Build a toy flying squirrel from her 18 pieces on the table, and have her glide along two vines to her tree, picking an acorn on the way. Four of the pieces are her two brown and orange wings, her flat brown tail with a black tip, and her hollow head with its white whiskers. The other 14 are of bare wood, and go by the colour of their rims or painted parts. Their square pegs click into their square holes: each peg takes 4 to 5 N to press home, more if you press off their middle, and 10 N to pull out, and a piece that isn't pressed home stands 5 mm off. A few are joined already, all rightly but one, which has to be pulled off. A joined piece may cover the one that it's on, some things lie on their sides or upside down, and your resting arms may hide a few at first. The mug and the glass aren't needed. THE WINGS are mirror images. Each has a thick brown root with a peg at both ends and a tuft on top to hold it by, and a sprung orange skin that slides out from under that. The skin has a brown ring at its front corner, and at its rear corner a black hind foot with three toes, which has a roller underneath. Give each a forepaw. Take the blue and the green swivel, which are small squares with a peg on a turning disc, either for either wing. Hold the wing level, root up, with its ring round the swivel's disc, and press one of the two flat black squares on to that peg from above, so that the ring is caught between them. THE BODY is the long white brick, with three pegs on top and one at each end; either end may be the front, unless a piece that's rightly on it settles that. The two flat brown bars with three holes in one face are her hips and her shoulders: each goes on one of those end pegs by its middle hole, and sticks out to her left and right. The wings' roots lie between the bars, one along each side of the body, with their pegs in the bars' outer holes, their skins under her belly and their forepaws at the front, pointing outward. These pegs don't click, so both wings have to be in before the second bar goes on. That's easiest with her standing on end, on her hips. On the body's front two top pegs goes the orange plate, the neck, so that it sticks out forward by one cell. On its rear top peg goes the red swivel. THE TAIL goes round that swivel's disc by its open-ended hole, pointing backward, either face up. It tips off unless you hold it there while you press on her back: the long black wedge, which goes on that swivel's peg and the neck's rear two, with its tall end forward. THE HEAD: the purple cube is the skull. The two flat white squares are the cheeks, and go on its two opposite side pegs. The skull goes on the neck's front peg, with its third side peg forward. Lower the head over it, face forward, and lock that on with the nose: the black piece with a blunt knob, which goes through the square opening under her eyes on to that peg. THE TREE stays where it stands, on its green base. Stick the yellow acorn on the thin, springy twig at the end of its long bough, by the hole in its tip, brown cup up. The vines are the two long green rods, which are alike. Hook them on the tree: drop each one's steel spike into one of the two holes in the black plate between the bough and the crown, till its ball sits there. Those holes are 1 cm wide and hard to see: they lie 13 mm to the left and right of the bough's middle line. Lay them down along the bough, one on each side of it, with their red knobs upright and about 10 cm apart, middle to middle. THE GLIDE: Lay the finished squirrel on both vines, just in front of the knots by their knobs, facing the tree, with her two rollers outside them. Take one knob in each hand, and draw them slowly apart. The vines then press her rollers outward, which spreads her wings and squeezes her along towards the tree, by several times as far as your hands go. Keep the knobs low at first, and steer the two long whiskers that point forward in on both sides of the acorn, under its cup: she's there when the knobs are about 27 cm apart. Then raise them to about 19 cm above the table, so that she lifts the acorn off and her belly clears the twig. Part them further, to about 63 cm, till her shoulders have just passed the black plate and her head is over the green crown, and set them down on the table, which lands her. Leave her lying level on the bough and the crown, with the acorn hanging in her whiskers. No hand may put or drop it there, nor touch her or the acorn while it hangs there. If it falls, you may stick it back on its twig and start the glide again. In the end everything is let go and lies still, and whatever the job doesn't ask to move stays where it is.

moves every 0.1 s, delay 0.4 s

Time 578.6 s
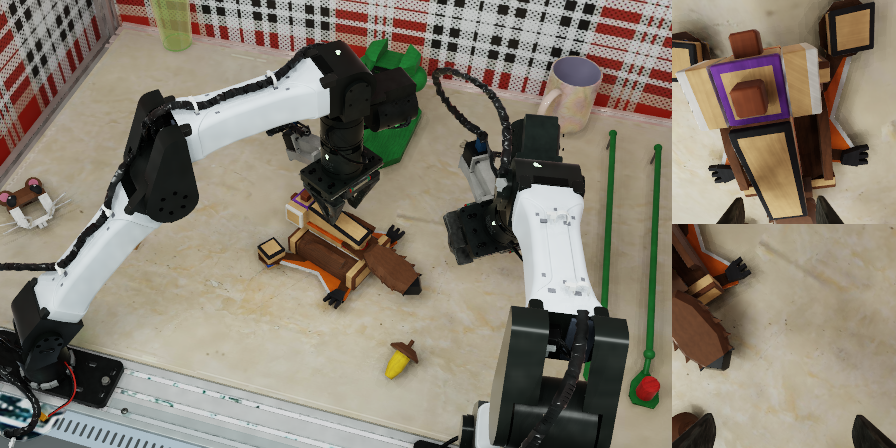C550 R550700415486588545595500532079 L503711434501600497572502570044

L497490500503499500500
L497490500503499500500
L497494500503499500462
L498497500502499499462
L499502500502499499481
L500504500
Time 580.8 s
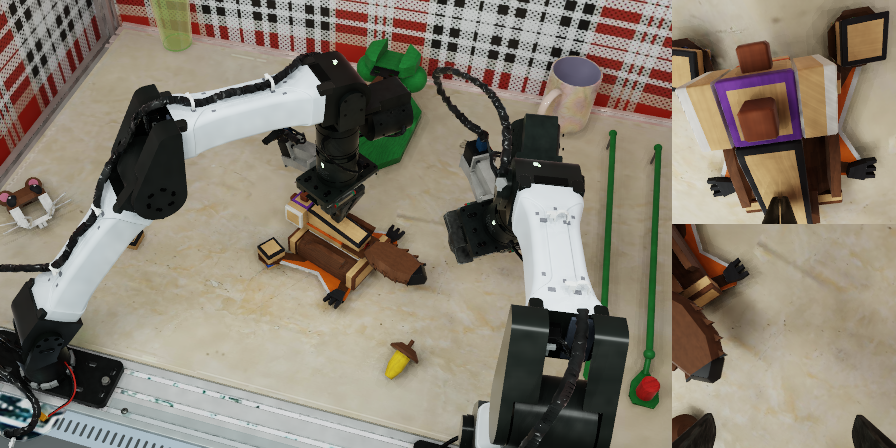C550 R550701415486588545595499531079 L502714434501600498571501571003

L503500501
L503502501
L504502500
L504502500
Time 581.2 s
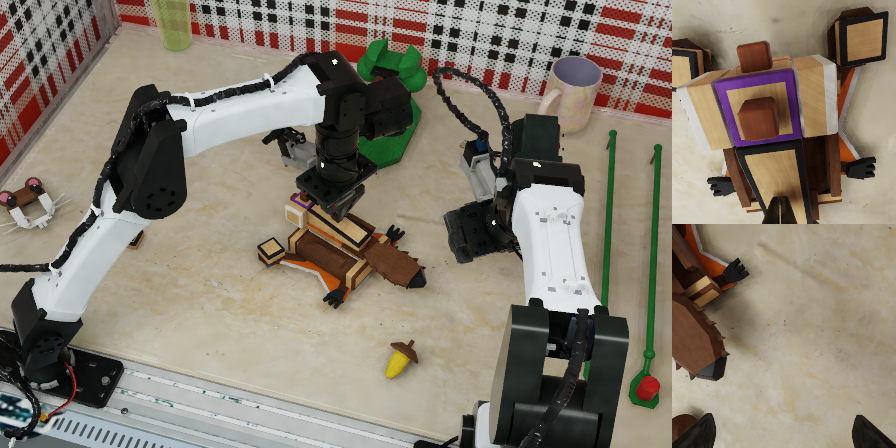C550 R550701415486588545595499531079 L502714434501600499571500571003

L504502500
L503502501
L503502501
L503502501
L503502501
L503502501
L503502501
L503502501
L503502501
L502502501
L501502500
L501502500
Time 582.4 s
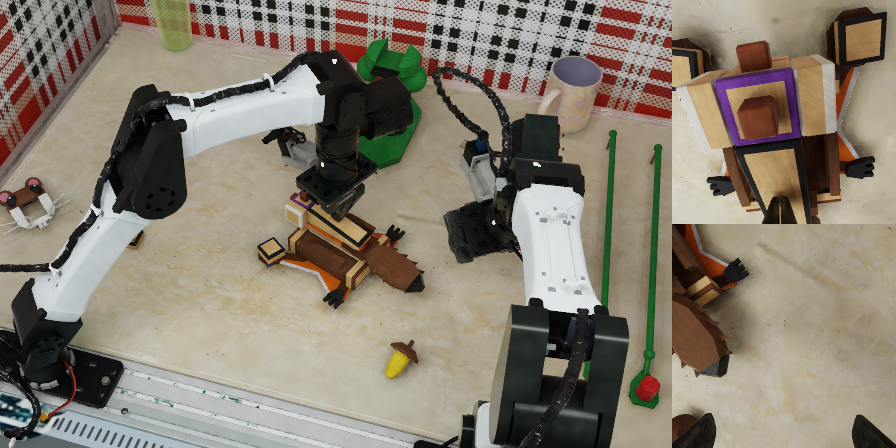C550 R550701415486588545595499531079 L502714434501600499570500571003

L500502500
L500502500
L500502500
L500502500
